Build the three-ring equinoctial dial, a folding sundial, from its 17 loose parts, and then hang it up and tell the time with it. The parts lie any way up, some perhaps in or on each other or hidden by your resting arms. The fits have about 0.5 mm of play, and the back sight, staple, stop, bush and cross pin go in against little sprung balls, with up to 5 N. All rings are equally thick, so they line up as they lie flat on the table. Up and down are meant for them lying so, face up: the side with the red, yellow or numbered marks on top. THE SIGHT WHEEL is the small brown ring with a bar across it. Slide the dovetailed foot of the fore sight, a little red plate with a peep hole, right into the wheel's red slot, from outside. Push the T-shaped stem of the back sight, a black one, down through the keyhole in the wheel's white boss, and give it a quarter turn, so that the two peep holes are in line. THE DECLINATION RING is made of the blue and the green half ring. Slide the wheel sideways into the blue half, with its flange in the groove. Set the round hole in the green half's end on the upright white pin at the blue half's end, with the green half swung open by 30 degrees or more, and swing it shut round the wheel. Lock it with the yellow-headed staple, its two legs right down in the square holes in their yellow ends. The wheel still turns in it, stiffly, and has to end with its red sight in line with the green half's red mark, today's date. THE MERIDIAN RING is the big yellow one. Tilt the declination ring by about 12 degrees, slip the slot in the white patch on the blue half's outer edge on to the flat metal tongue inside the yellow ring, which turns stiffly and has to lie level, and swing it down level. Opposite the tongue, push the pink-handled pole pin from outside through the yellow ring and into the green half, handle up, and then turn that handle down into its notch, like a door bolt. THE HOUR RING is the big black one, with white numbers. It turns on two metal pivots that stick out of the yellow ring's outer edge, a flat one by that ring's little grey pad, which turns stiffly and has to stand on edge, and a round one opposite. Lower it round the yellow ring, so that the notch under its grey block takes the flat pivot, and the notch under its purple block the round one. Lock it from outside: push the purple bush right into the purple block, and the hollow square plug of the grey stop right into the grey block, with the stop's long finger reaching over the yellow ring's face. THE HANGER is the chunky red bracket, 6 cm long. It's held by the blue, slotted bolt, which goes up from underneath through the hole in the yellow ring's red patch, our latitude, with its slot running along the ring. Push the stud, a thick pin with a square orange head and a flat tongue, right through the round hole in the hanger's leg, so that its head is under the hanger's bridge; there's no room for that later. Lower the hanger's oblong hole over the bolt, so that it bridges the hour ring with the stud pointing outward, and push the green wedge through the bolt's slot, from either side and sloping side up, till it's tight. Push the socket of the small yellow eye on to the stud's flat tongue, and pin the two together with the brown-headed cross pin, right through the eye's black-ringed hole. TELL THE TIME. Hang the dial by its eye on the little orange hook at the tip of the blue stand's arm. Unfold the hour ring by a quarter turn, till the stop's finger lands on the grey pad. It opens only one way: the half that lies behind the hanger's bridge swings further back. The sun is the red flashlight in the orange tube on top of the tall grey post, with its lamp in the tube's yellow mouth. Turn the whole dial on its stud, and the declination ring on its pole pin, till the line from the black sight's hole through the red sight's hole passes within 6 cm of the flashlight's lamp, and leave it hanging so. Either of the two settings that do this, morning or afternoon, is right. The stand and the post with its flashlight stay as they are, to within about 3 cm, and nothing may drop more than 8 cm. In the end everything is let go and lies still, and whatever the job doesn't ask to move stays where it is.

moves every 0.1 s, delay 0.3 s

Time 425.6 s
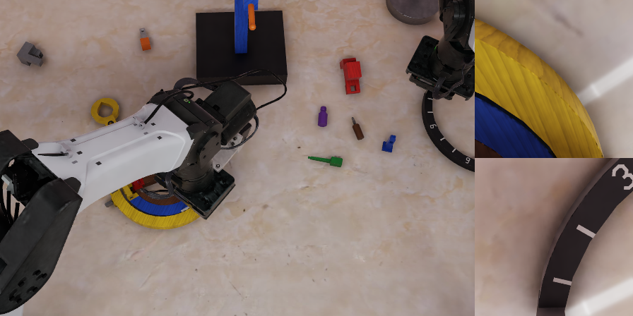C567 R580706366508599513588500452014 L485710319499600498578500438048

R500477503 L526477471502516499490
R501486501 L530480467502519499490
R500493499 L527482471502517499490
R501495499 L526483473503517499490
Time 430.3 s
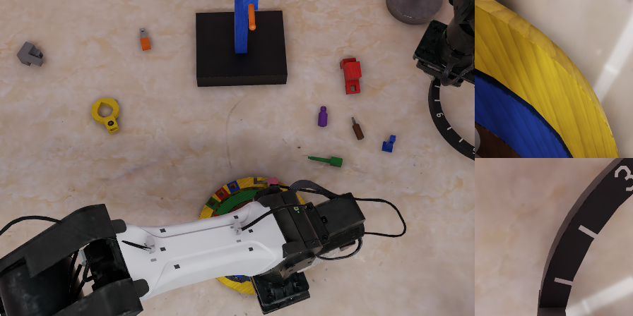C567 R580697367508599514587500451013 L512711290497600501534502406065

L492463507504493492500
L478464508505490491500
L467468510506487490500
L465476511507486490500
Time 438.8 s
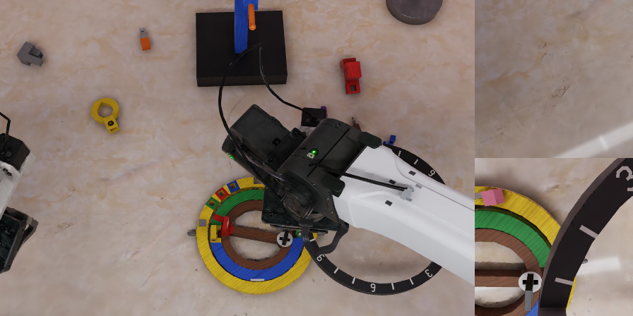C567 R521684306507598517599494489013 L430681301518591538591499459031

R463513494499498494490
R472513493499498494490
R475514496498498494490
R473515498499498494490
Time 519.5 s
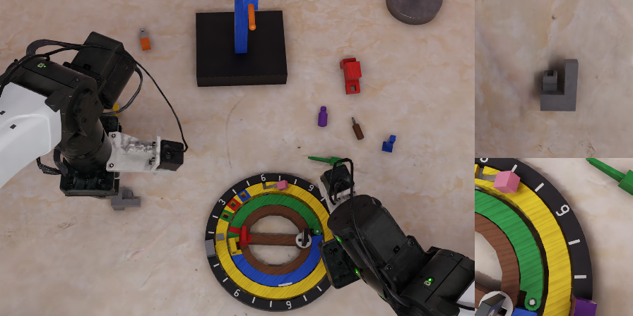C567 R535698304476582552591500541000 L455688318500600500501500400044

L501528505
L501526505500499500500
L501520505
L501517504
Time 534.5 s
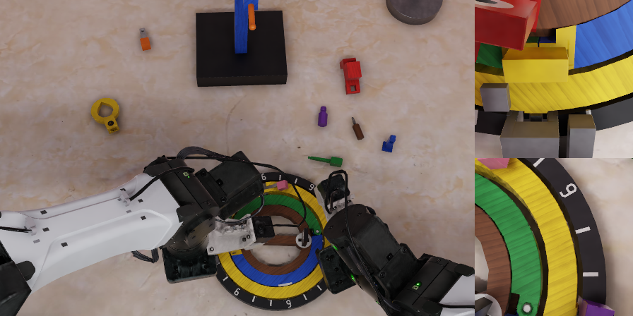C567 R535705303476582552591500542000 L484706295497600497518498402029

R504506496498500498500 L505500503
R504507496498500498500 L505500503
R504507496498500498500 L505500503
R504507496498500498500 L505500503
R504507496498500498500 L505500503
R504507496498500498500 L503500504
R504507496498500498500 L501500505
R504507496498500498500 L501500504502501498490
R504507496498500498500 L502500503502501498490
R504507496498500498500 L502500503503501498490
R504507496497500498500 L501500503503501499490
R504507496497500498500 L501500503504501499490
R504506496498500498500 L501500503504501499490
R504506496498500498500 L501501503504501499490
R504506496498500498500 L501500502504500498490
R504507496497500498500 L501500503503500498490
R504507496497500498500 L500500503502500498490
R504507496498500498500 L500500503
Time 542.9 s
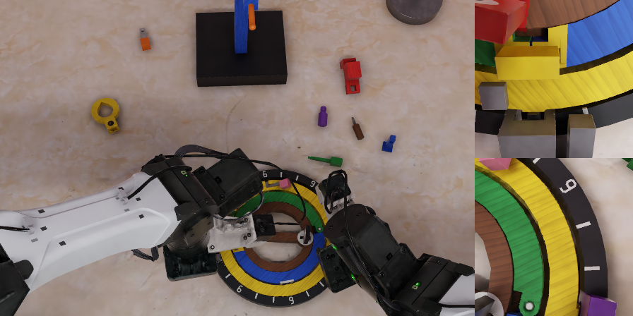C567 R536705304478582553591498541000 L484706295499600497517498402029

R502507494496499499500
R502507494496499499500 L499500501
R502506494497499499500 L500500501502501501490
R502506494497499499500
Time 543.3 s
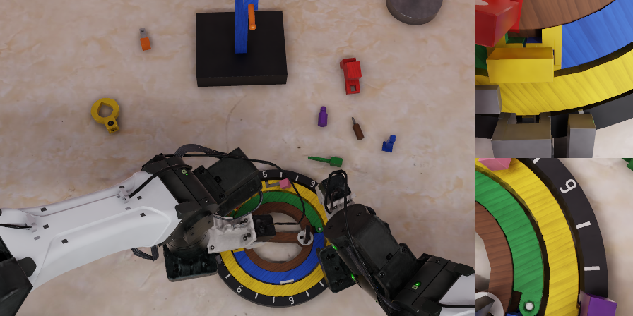C567 R536705304478582553591498541000 L484707295500600495518496402029

R502506494496499499500
R502507494496499499500 L499500502503500501490
R502507494496499499500 L499500502503500501490
R502507493497499499500 L499500503504500501490
R502506493497499499500 L499500503504500501490
R502506494496499499500 L499500502504500501490
R502507494496499499500 L499500501503500501490
R502507494496499499500 L499500501503499501490
R502507493496499499500
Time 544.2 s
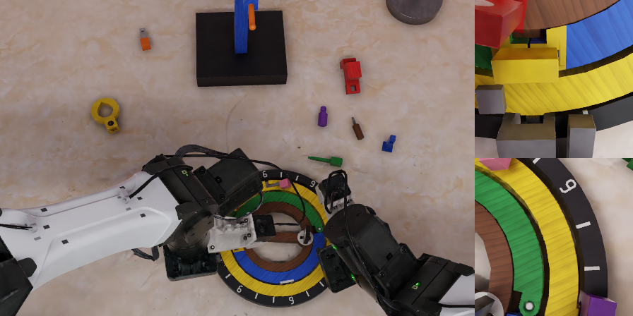C567 R536705304478582553591498541000 L484707295499600497517497401029

R502506493497499499500 L499500500503499500490
R502506493497499499500
R502507494496499499500 L499500501
R502507494496499499500 L498499502
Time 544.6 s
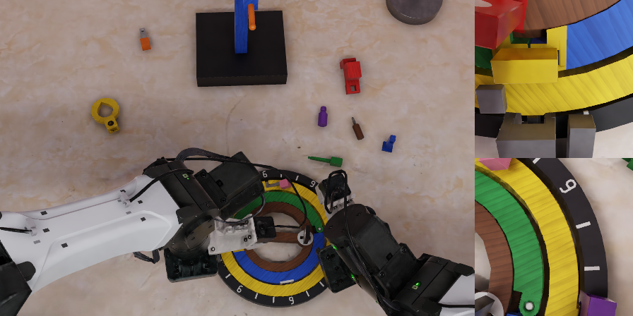C567 R536705304478582553591498541000 L484707295498600499517500401029

R502506494496499499500 L498499502499499500490
R502506494497499499500 L498499502
R502506493497499499500
R502506493496499499500 L499499500498500500490
R502507494496499499500
R502507494496499499500 L499498500497500500490
R502507494496499499500 L499498501497500500490
R502506493497499499500 L499498501496500500490
R502506493497499499500 L501498499496501500490
R502507494496499499500 L500500496496501500490
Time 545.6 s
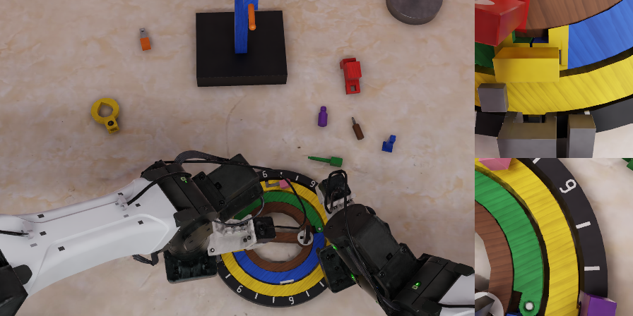C567 R536705304478582553591498541000 L484707295499600501517501401029

R502507494496499499500 L500501495496501500490
R502507494496499499500 L500500496496501500490
R502506494497499499500 L500500497497500500490
R502506493497499499500
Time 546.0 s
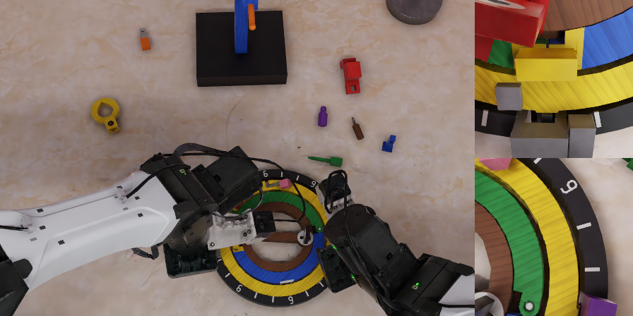C567 R536705304478582553591498541000 L484706297499600499518499402029

R502506493497499499500 L500500498
R502507494496499499500 L501500499500501500490
R502507494496499499500
R502507494496499499500 L500501499
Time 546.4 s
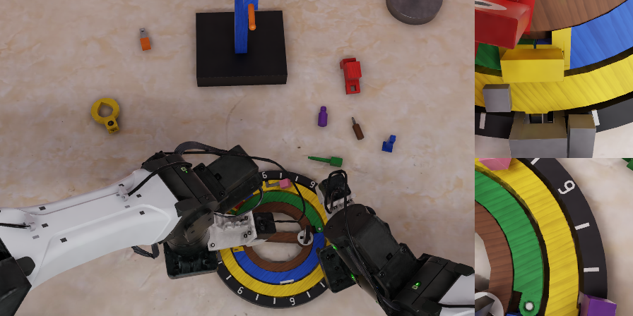C567 R536705304478582553591498541000 L485706296500600496517496402029

R502506493497499499500 L501501499502500500490
R502506493497499499500
R502507494496499499500
R502507494496499499500 L499501500503500501490
R502507494496499499500 L500501500
R502506494497499499500 L500502500
R502506493497499499500 L501501501
R502506494497499499500 L502500501
R502507494496499499500 L503500501
R502507494496499499500 L504500502
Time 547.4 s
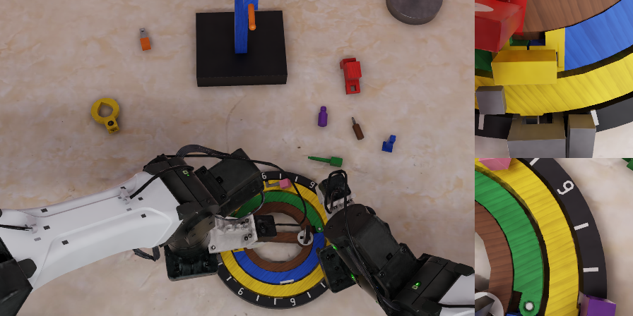C567 R536705304478582553591498541000 L485707295499600497516497401029

R502506494497499499500 L504500502
R502506493497499499500 L504500502
R502506494497499499500 L503500502
R502507494496499499500 L504500502
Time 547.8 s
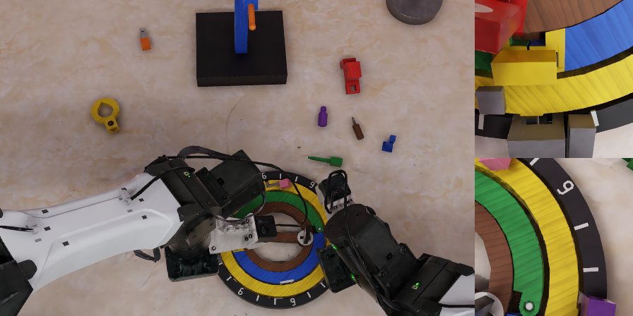C567 R536705304478582553591498541000 L485707295498600498517498401029

R502507494496499499500 L504500502
R502507494496499499500 L503499502
R502506493497499499500 L503499502
R502506494497499499500 L503499502
R502507494496499499500 L503499502
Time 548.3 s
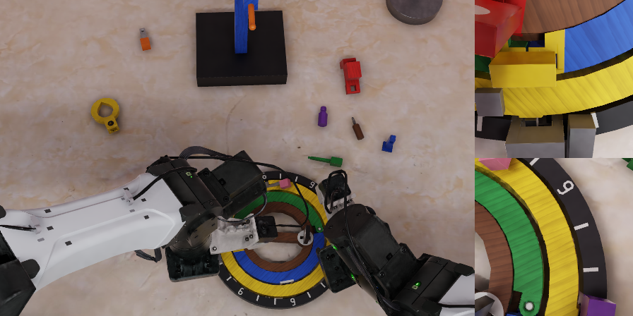C567 R536705304478582553591498541000 L485707295497600498517498401029

R502507494496499499500 L503499502
R502507494496499499500 L503499502
R502506493497499499500 L503499502
R502506493497499499500 L503500502
R502507494496499499500 L503500502
R502507494496499499500 L500499503
R502507494496499499500 L498499503500499498490
R502506493497499499500 L496499504
R502506493497499499500 L494499503
R502507494496499499500 L495499502
R502507494496499499500 L495499502
R502507494496499499500 L495499501
R502506493497499499500 L495499501
R502506493497499499500 L496499500
R502507494496499499500 L496499500
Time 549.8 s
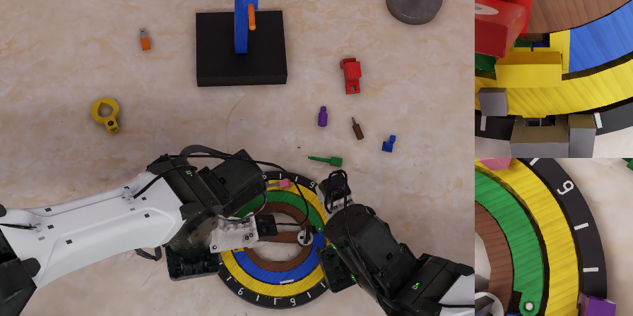C567 R536705304478582553591498541000 L485707296497600498517498402029

R502507494496499499500 L494499496
R502507493497499499500 L493499496
R502506493497498499500 L493499496498499503490
R502506494497499499500 L495499497
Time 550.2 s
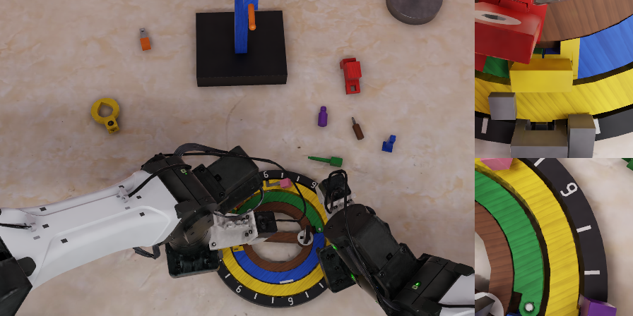C567 R536705304478582553591499541000 L485707297501600499517499402029

R502507493496499498500 L495499497
R502507494496499498500 L496499497
R502506494497499499500 L497499498
R502506494497499499500
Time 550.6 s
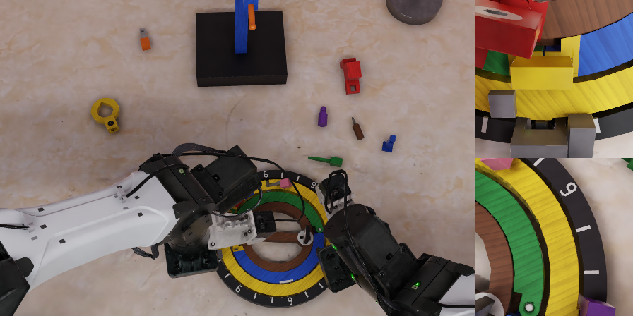C567 R536705304478582553591499541000 L485707297501600499517499402029

R502506494497499499500
R502507493497499498500
R502506493497499499500 L502499501
R502507494497499499500 L502499502
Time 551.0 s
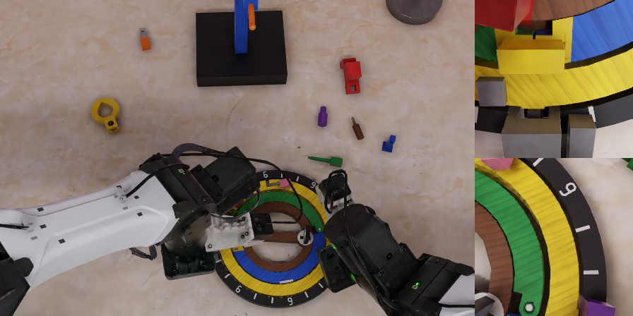C567 R536705304478582553591499541000 L484707296499600497517497402029

R502507493496499499500 L502499502
R502507493496499499500 L502500501
R502507493496499499500 L501500501
R502507494497499499500
R502506494497499499500
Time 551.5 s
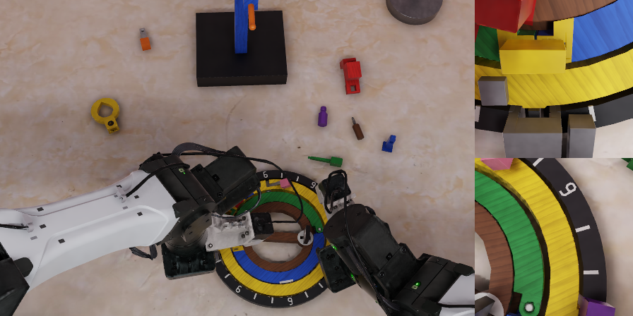C567 R536705304478582553591498541000 L484706296499600497518497402029

R502507493496499499500
R502507493496499499500
R502507494496499499500 L500501501
R502507494497499499500 L500501502500502500490
R502507493497499499500 L500501502
R502506493497499499500 L500501502
R502507494496499499500
R502507494496499499500
R502507493497499499500 L499502501
R502506493497498499500
R502507493496499499500
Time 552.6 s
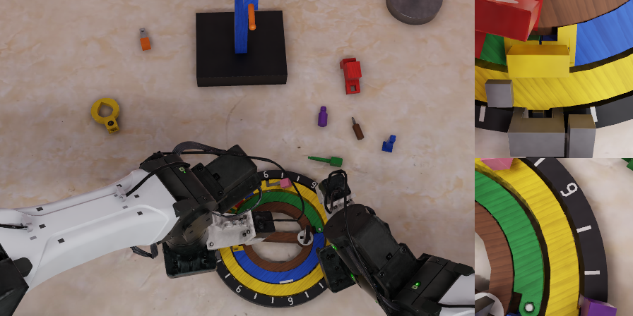C567 R536705304478582553591498541000 L484706296499600498518498402029

R502506494497499499500
R502507494496499499500
R502507494496499499500
R502507493496499499500
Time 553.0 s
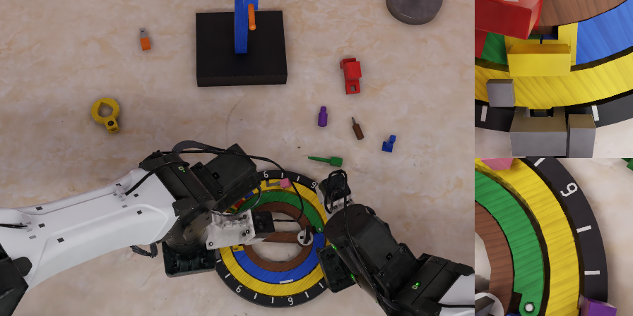C567 R536705304478582553591498541000 L484706297499600498516498401029

R502506493497498499500
R502506493497499499500
R502507494496499499500
R503507494496499499500
R502507493496499499500
R502506493497498499500 L501500499
R502507493497498499500 L503500498500501501490
R502507493496499499500 L504500499
R502507493496499499500 L505500499
R502507493496499499500 L503499498
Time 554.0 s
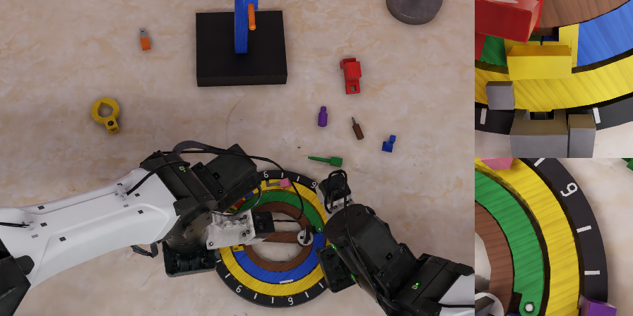C567 R536705304478582553591498541000 L484706297499600498516498401029

R502507494496499499500 L502498497
R502506494497499499500 L502498498501500500490
R502506493496499499500 L502498498
R502507493496499499500 L502498498502500500490
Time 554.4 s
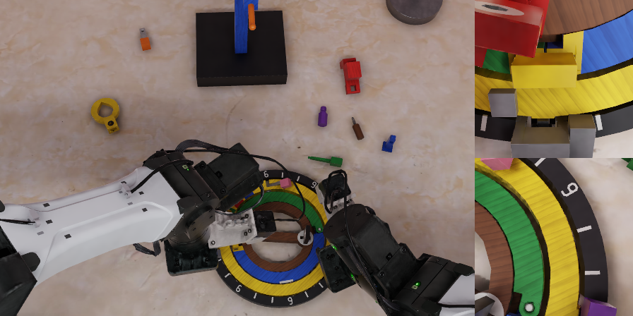C567 R536705304478582553591498541000 L484707297499600498516498401029

R502507493496499499500 L502499497
R502507493496499499500 L502499498503500500490
R502507493496499499500 L502499498
R502506494497499499500 L501500498
R502506494497499499500 L500500497
R502507493496499499500 L498500498
R502507493496499499500 L498500499
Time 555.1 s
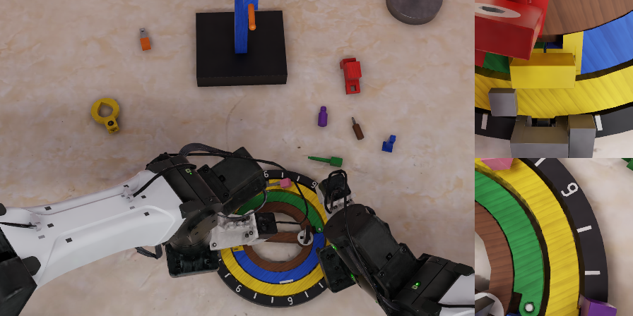C567 R536705304478582553591498541000 L484707297497600500516500401029

R502507493496499499500 L498500500499500500490
R502507493496499499500 L498500500498500500490
R503507493496499498500
R502507493496499499500 L499500500497500500490
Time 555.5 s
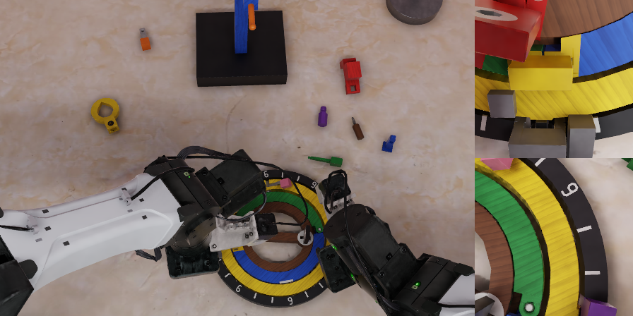C567 R536705304478582553591498541000 L485707297498600501516501401029

R502507493496499499500 L499500499497500500490
R502507493496499499500 L499500499496500500490
R502507493496499499500 L499500500496500500490
R502507493497499499500 L499500500496500500490
R503507493497499499500 L500500501497500500490
R503507494496499499500
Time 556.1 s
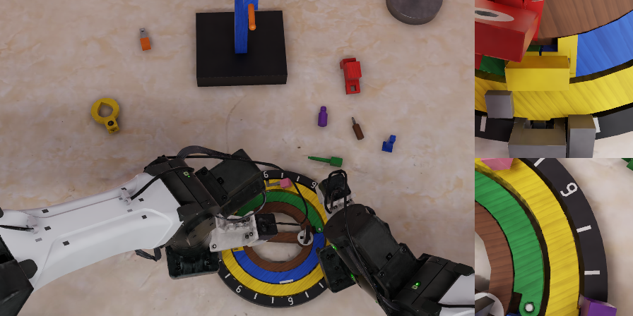C567 R536705304478582553591498541000 L485707297499600500516500401029

R503507493496499498500 L500501502498500500490
R502507493496499499500
R502507493496498499500
R502507493496499499500 L500500501499500500490
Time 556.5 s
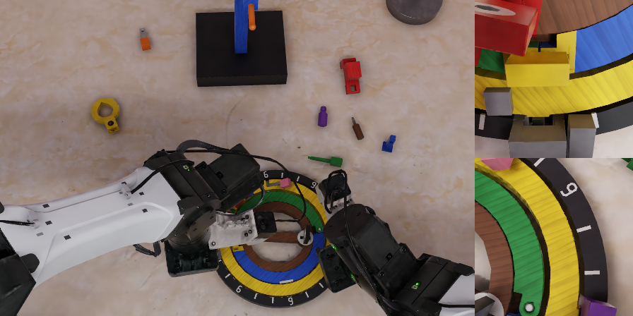C567 R536705304478582553591498541000 L485707297499600497516497401029

R502507493496499499500 L500499500
R502506493497498499500 L501499500500501500490
R502506494497499499500
R502507493496499499500 L501499500502500500490
